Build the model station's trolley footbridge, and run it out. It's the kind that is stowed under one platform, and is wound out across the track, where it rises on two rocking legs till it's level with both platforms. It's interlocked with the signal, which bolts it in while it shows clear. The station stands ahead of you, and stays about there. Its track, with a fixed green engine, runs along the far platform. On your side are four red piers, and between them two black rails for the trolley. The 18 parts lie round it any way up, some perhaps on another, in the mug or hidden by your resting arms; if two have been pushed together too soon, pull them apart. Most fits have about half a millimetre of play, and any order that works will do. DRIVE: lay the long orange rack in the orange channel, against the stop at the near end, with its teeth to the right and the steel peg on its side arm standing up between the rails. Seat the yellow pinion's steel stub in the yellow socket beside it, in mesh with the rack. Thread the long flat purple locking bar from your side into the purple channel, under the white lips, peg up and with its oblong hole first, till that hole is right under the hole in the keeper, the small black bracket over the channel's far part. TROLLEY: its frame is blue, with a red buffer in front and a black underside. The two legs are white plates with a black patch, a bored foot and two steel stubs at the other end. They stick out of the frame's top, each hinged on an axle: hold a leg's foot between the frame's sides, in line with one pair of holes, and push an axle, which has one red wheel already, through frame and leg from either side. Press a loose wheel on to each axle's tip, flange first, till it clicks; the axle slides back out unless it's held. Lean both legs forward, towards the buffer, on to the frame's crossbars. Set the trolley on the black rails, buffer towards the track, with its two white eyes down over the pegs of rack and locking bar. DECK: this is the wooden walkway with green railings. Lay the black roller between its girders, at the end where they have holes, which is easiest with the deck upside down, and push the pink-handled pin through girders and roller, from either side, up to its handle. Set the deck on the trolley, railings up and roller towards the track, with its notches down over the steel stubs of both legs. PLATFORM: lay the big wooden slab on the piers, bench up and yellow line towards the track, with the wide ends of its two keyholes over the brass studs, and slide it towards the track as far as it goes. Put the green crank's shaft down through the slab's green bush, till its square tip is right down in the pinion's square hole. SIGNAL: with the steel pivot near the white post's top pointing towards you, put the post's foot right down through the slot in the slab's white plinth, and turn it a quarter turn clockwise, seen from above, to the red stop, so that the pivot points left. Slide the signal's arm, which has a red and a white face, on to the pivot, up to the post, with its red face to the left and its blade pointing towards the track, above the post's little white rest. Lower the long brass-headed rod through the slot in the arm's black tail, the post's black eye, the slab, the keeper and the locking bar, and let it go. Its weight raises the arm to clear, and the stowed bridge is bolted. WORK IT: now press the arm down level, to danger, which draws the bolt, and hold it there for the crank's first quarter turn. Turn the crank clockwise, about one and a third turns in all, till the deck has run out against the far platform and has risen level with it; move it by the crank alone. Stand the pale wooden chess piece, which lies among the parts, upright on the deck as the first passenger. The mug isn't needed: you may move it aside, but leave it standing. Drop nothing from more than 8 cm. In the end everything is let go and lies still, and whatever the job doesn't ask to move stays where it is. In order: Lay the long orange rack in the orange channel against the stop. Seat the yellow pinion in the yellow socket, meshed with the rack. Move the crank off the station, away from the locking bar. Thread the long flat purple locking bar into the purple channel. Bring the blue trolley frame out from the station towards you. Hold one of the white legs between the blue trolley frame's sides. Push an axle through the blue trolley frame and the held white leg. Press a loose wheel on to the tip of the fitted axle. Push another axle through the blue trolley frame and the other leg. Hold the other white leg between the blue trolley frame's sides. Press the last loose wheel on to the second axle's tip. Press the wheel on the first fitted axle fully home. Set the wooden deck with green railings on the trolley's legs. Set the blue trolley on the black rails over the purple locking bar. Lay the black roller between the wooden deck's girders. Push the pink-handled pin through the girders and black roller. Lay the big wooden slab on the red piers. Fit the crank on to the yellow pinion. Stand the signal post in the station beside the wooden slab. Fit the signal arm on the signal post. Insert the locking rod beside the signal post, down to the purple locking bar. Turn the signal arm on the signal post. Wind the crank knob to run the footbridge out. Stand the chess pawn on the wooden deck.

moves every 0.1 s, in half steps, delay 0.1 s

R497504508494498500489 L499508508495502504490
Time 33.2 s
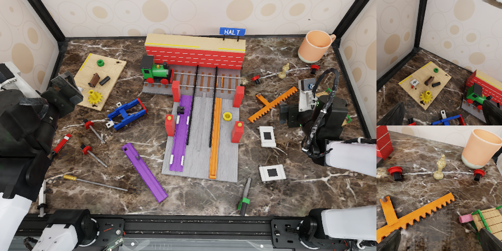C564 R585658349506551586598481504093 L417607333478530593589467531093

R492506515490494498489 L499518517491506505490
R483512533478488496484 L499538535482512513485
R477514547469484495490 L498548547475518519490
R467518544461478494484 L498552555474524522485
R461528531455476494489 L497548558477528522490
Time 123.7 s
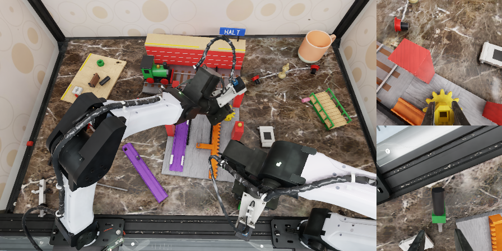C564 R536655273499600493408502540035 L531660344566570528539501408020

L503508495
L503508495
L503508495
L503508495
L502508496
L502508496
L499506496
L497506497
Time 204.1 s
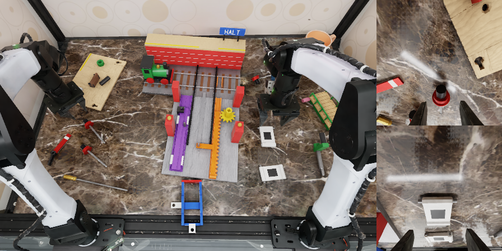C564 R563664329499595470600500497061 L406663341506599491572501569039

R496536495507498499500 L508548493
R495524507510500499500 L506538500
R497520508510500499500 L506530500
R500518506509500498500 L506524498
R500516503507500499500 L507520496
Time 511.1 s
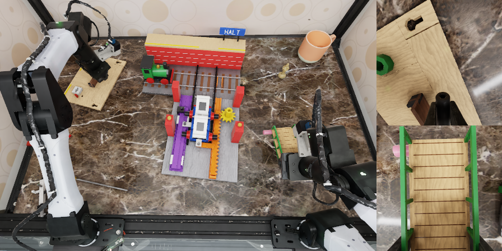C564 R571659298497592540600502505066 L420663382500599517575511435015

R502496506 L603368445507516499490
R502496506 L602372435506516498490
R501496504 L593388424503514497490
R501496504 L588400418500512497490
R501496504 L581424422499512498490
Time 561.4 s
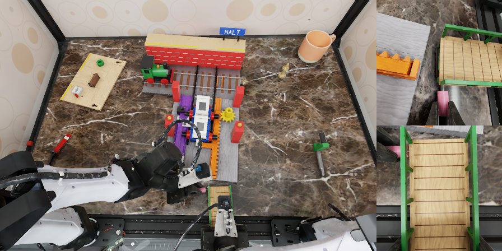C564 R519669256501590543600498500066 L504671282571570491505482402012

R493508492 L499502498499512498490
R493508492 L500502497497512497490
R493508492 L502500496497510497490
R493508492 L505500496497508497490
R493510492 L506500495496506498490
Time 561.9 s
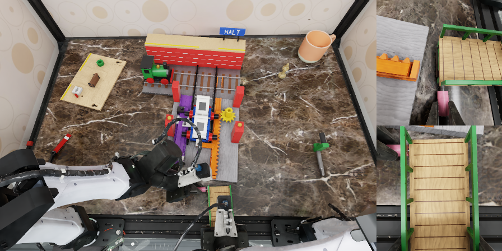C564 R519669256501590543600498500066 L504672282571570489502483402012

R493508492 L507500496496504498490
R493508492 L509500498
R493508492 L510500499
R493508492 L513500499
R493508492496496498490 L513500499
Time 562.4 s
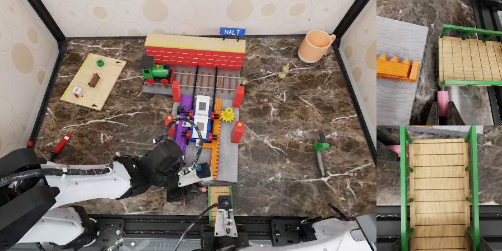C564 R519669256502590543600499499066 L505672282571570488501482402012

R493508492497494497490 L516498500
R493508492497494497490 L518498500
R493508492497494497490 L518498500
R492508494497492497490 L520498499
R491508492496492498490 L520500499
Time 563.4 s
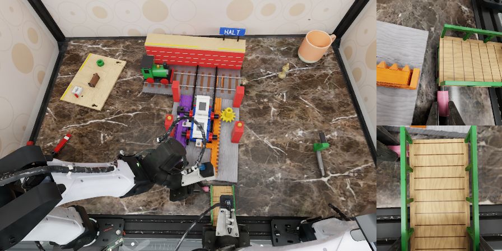C564 R520669256504590543600498497066 L507672282570570488501482402012

R485510492496490498490 L514498498
R485510492497490500490 L514498498
R485510492496490501490 L514498498
R485510492497490500490 L514498498
R485510492496490498490 L511498498499502496490
R488508492496490498490 L509500498
R488508492496490498490 L507500499499504493490
R485510492496490498490 L507500499499506493490
R485508492497490500490 L507500499499508490490
R485508492497490500490 L507500499499510490490
R485510492497490500490 L510500499501510492490
R485510492496490501490 L509500498500510494490
R485510492496490501490 L507498496499506498490
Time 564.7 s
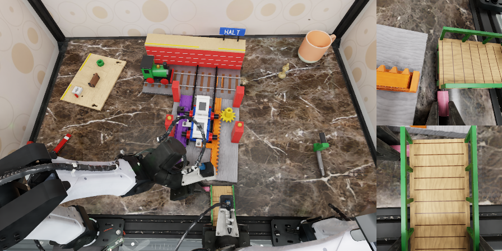C564 R520669256504590543600497497066 L508672282572568486498482402012

R486508491496492498490 L507498496498504501490
R486508491496492498490 L509498498498500501490
R486508491497490500490 L510498496499498498490
R485510492496490501490 L510500496499500496490
R485510492496490501490 L513500497499502493490
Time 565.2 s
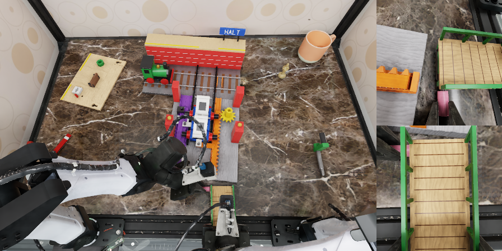C564 R520669256504590543600498497066 L508672282571569486498481402012

R485510492497490500490 L514500498500504494490
R488508492496490498490 L516498497500504494490
R488510492496492501490 L513498497
R486510491496494501490 L513498497500502500490
R486510491496494501490 L513498497
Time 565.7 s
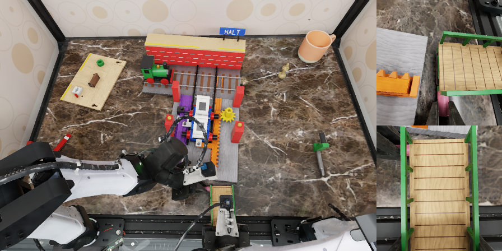C564 R520669256504590543600497498066 L509672282572568486498482402012

R486510491496494501490 L516498497
R486508491497492500490 L514498498
R488508492496492498490 L513498497
R486510491496492498490 L513498497
R485510492496492501490 L513498497
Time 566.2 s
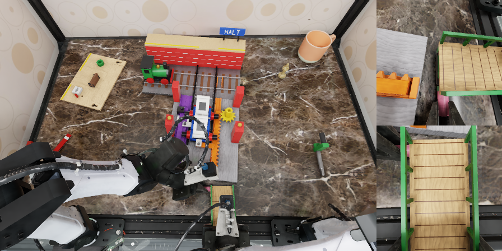C564 R520669256504590543600497497066 L509672282572568486498482402012

R485510492496492501490 L513498497
R485510492496490501490 L513498497
R486508491496490498490 L513498497
R488508492496490498490 L513498497
R492508494496494498490 L509498498
R495508494497496500490 L506500498
R499508496497498500490 L503500497500500500490
R503508497499500498490 L502500499
R502508496 L502500499500500500515
R502508496 L500500497500500500515
R502508496 L500500497500500500513
R502508496
R503508497 L493494504
R503508497 L485488505
R503508497 L471474506
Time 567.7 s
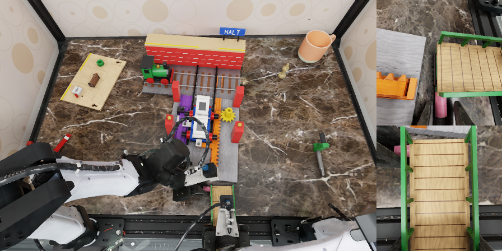C564 R520669256504590543600497497066 L509672282571569486498481402026

R502508496 L458460507
R502508496 L451450505
R503508497 L449450499
R503508497 L457454500492502507508
R503508497 L467454510491496508508
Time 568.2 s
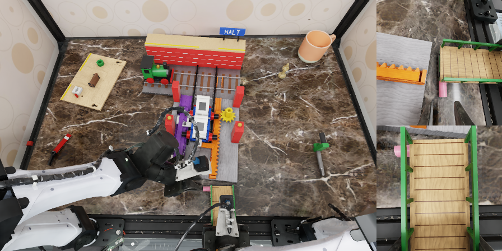C564 R520669256504590543600497497066 L503661284573568489501484401029

R502508496 L482458537488484513513
R502508496 L489462555486474517509
R503508497 L491470572483464520513
R503508497 L487480580481456524509
R503508497 L482500555483466523505
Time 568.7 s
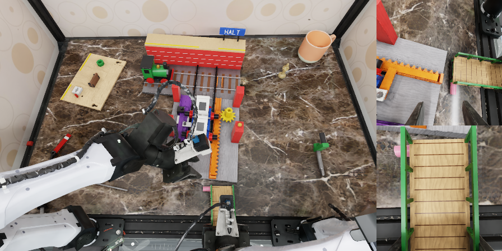C564 R520669256504590543600497497066 L504651296570572497516480403050

R502508496 L479498555483464523509
R502508496 L477494562483460523508
R503508497 L476482582484452522513
R503508497 L473478587486448523509
R503498497 L464480584484448524507
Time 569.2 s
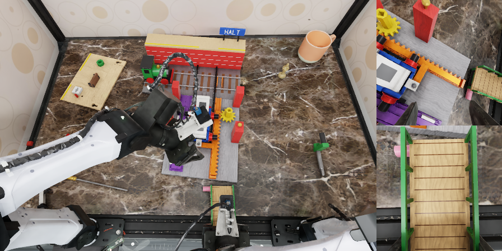C564 R520669256504590543600497497066 L503646309562578508541477412067

R503490497 L460482579483448523500
R503490497 L462496554484460519500
R502474496 L460498545486464517500
R502460496 L462500541486466517500
R503450497 L464494547488466516500
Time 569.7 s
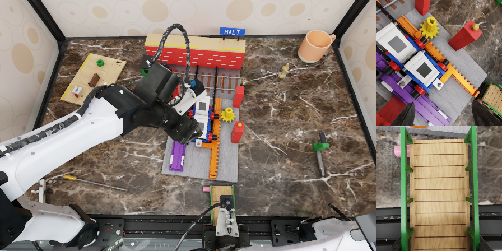C564 R520669256504590542600497497066 L499641321551584517563476426068

R502452499 L470496536492474512500
R497452505 L471500528492476512500
R495454510498502501490 L470504523492478512500
R491454511 L473500526494480511500
R492456512 L473500526494482508500
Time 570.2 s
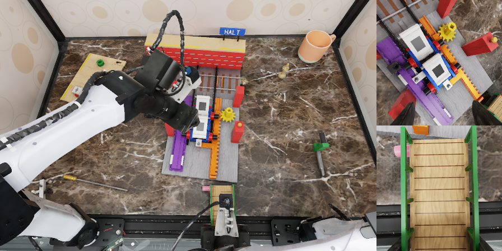C564 R519664256505591541600496496066 L496638326545587521573478435068

R492458509 L476502524494482508500
R494458508 L477502522494484508500
R494458508498498501490 L477502522494484508500
R495460510 L477502522495486507500
R497464508 L478504517495488507500
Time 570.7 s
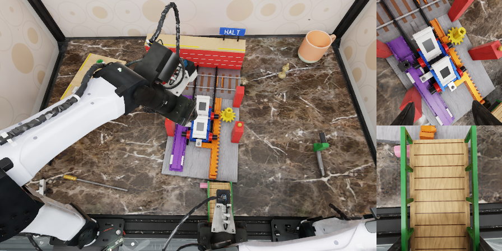C564 R517661257505591541600496496066 L494636330541588523578479441068

R498468504 L482508513497492505500
R500470503 L485510507497494505500
R498472501 L487510509497494505500
R498472501 L487508509497494505500
R498472501 L488508508498496504500
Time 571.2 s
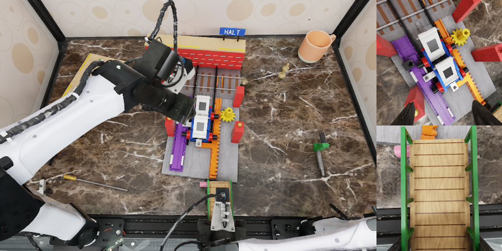C564 R518661258506591541600495496066 L493636330540589524580479443068

R498472501 L488508508
R498472501 L489508509
R498476501 L489508509
R500484503 L489508509
R501494502 L489508509
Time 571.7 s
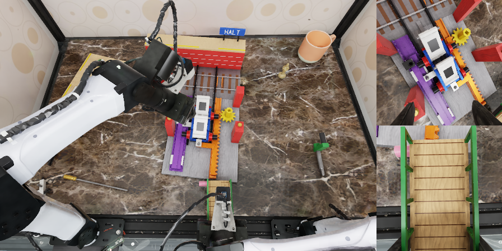C564 R517657258504592540600497496066 L493636330540589524580479443068

L488508508
L490508506
L493506504
L496504501
L496506501
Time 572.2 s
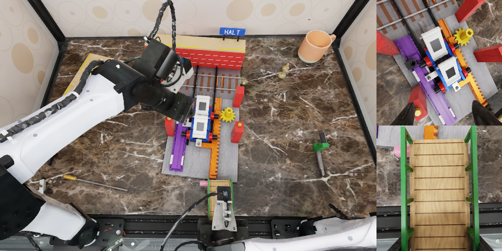C564 R517657258504591540600497496066 L492637331539589524581480445068

L496504501
L496504501
L496504501
L496504501
L496504501
L498504501
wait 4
R481486521497502503490 L489488515497490503500
R463472540494504505490 L480480528497478505500
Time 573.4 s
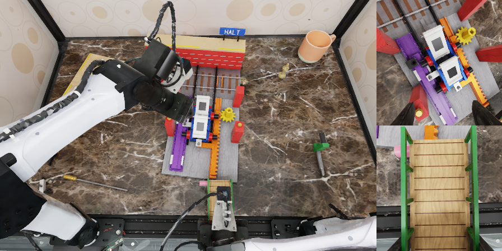C564 R517657258504591540600497496066 L492637331538590523581480445068

R452462552492506507490 L473474539498472507500
R456464556493502504490 L465476539497468508500
R468468557492498499490 L461480534495466510500
R472470559492496497490 L458482534494464511500
R476468561490496498490 L455482531494464511500
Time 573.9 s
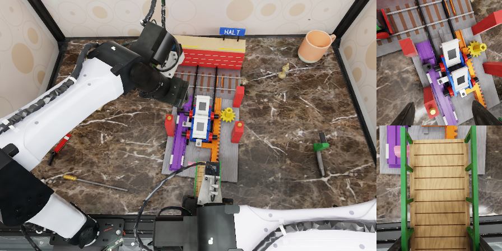C564 R507648272500592538599505489066 L487631340530591529591483461069

R477468562492496499490 L454480529495464512500
R480470562490496501490 L453482528495464512500
R481478567493494501490 L450484528495462512500
R482488571494494502490 L447488527495462512500
R484496570494494502490 L449492526495462512500
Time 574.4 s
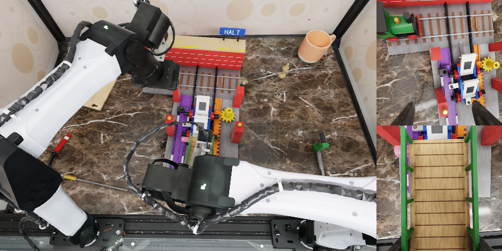C564 R503640288499593537599506487066 L480626348518592534598488482069

R484504573495494507490 L450504528496462511500
R479510576498494510490 L451516529496462511500
R476514579499494511490 L450524530498462513500
R476514585501494513490 L451528535499462511500
R475512588502494514490 L452528536502464511500
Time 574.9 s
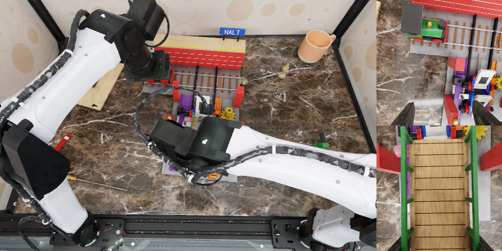C564 R505642304500593536599506485066 L471629354505594535600494504069

R478510588504494517490 L451526538504464510500
R482508589506494516490 L452524542506462510500
R485508590509494516490 L453524543506462510500
R486508591507494515490 L453524543509462511500
R491508593509494516490 L447528543509460511500
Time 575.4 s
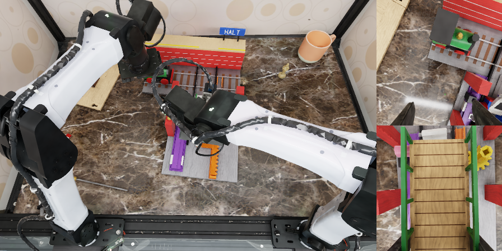C564 R508645321498592538598509483066 L463635361491594534597500525069

R493506593510492515490 L442528543510458512500
R490504580510492515490 L446524539509462511500
R484512561509492513490 L440528541510460512500
R478520545509492513490 L435530544512456514500
R474516531507492515490 L449522533510466512500
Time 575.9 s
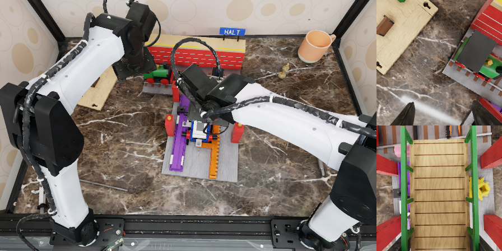C564 R511648334497591541598511483066 L453641367478592534588504547069

R476518518505494512490 L444526533512462514500
R479522510502496511490 L437528534513460515500
R481520509501496510490 L449520526512466514500
R484518506501496510490 L437526528513462515500
R482514507501496510490 L431528528514460517500
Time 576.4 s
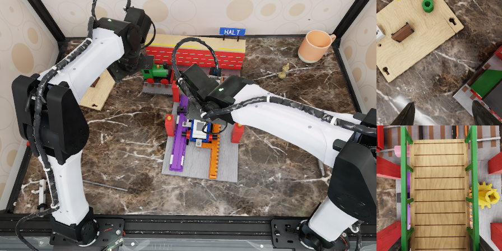C564 R510650335494590543598513485066 L443647373465588532576507565069

R484512506501496510490 L446518523512468514500
R484510506502496509490 L437524523513464515500
R484510506501498507490 L429526522514460517500
R485510505501498507490 L443520517513468515500
R485508505499498508490 L437526515513466518500
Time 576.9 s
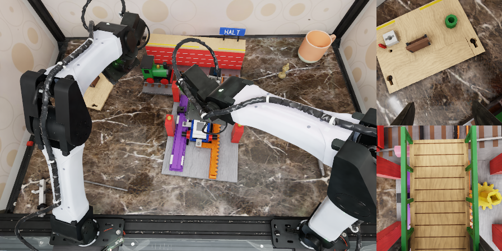C564 R510650336494590543598513486066 L432653377453584528560507580069

R485508505499498508490 L435524514513466518500
R485508505501498507490 L442520513513470518500
R485508505501498507490 L443520510513470518500
R485508505501498507490 L449516505512474516500
R485508505499498508490 L456512504510476515500
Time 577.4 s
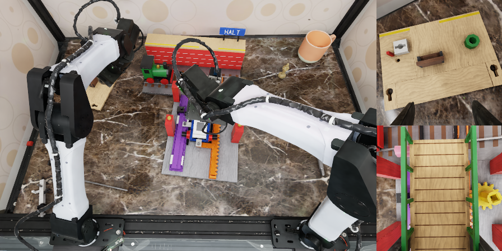C564 R510650336494590543598513486066 L423658379443578525545505589069

R485508505499498508490 L460510503507480515500
R485506505501498507490 L464510502506482513500
R488506505501498507490 L472508498505486512500
R488506505501498507490 L475506498505488512500
R488506505501498507490 L475506498503490513500
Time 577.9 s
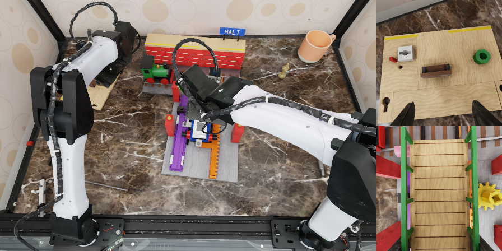C564 R509650336493590543598514486066 L418660380438575523536502593069

R490508504500498506490 L473510497502488511500
R490508504500498506490 L472512495502488511500
R491508502500498506490 L475510495501490510500
R491508502500498506490 L482504494501494510500
R491506502500498506490 L488502495499496508500
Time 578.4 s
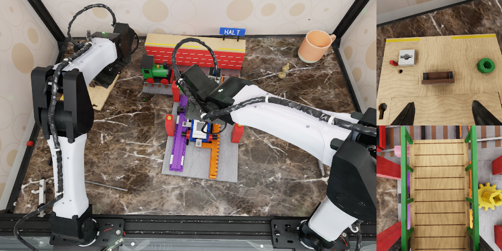C564 R509650336493590543598514486066 L416661381435573522532500595069

R490506504500498506490 L489502494497496508500
R491506502500498506490 L491504492497498508500
R490506504500498506490 L491504492497498508500
R491508502500498506490 L491504489497498508500
R491506502500498506490 L491504489497498508500
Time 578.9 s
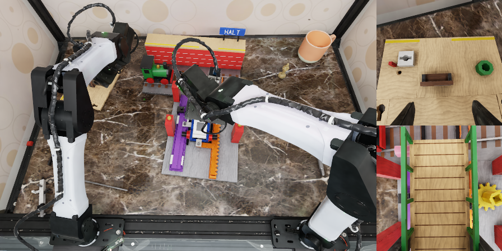C564 R509650336493590543598514486066 L416661382435573522531499595069

R491506502500498506490 L491504489494498508500
R490506504500498506490 L491504489494498508500
R490506504500498506490 L491504489494498508500
R491506502500498506490 L491506489494498508500
R491508502500498506490 L491506489494498508500
R490506504500498506490 L491504489494498508500
R491508502500498506490 L491504489495498507500
R490506504500498506490 L491504489497498508500
R491506502500498506490 L491504489495498507500
R491506502500498506490 L491504489495498507500
R491506502500498506490 L491504489495498507500
R490506504500498506490 L491504489495498507500
R490506504500498506490 L491504489494498508500
R491506502 L491504489495498507500
R494506502 L494504490495498507500
R494506502 L495504491497498505500
R494506502 L495504491
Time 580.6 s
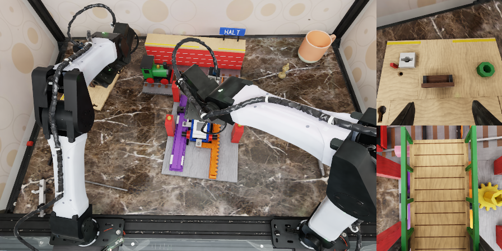C564 R509650336492590543598515486066 L415661382434572522531499595069

R494506502 L496506493
R494506502 L496506493
R494512502501498504490 L496506493
R493516504504498505490 L496506493
R493520504504498505490 L496506493
R491516505505498503490 L498506491
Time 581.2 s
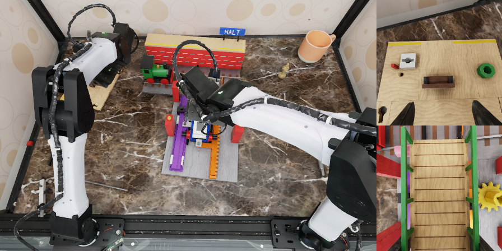C564 R509653336492590543598515486066 L415661381433571521530500595069

R490514506505498506490 L499506493
R492514507504498505490 L499504496
R492510507 L499504496
R491504505 L502504496
R493502504 L502504496
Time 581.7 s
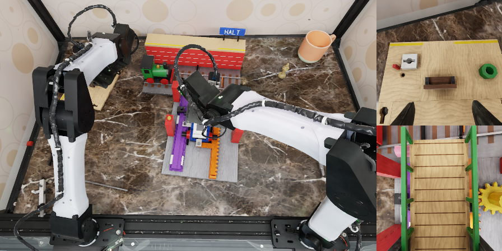C564 R509655336491589544598516487066 L414661381432571521530501595069

R494502505 L500504497
R493502504 L500504497
R493504504 L500504497
R493504504 L500502497
R493502504 L500502497
R494502505
R494502505
R493502504
R493502504 L500502497
R493504504
R493502504
R493502504
R493502504
R493502504
R493504504
R494502505
R495502504
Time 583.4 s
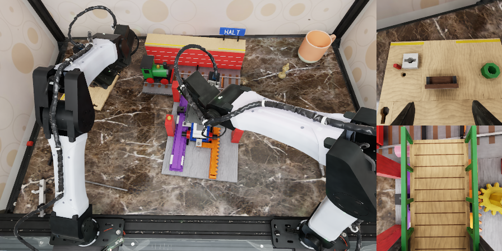C564 R508655336490589544598517487066 L414661381432571520530501595069

R496502501
R496502501
R497502503
R497502503
R496502501
R494502502
R493502504
R490502504
R487502503
R487502503
R488502505502500499490
R491496505502500496490
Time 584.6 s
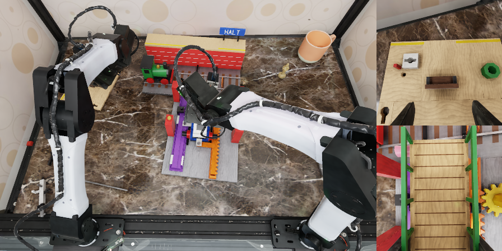C564 R508656336490589544598517487066 L414661381432571520530502595069

R491496505502500493490
R493496504502500490490
R493496504502500487490
R494498502502500487490
R494498502501502486490
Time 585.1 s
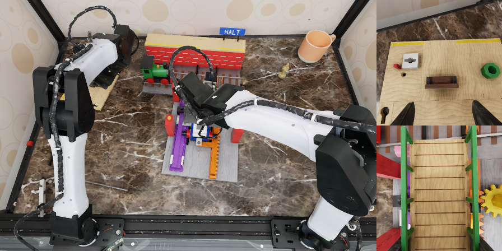C564 R507656337495590544599511488066 L414661381432571520530502595069

R495498504501502486490
R495498504501502486490
R497500503501502489490
R497500503501502489490
R498500501501502492490
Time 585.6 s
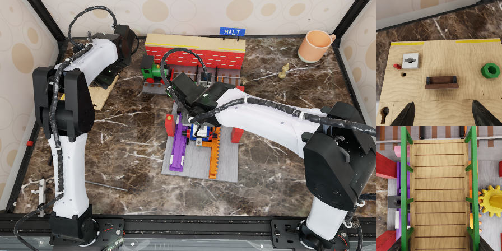C564 R507657337502590544599504488066 L414661381432571520530502595069

R500502503501502492490
R500504503500502494490
R501506502
R501506502
R501508502
